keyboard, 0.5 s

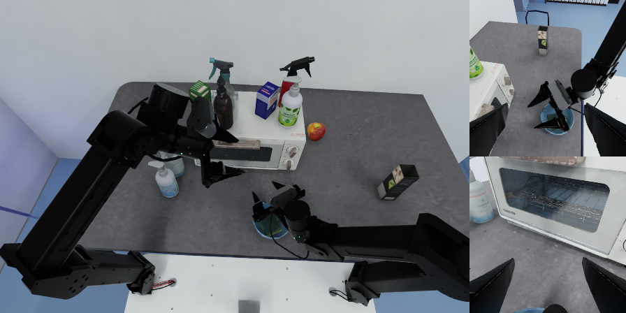R 99 738 379, -44 33 83, 88 0 47, 72. L 5 475 326, 84 53 11, 12 1 -99, 79. Camera 845, 0 83 56, 100 -1 0

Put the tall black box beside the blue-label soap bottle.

R> d52 r1 s3 i1 e4 z5
